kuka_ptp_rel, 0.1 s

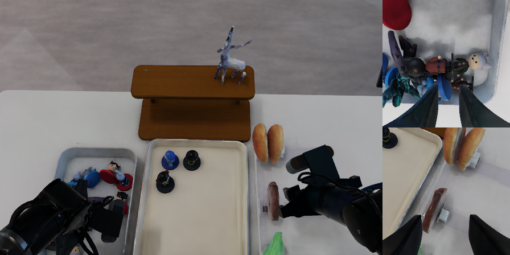R joints 24 72 -52 0 40 -1, 294 -175 183, 51 24 -83, 42 -91 -1, 42. L joints -26 76 -47 18 64 62, 223 263 122, 15 23 -96, -99 11 -12, 19. Camera 5 -12 866, 52 7 -85, 6 -100 -4

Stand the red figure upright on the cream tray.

R: GRIP(43.4)
L: PTP_REL {A1 -0.04, A2 0.00, A3 0.04, A4 0.01, A5 -0.05, A6 -0.05}
L: GRIP(17.9)
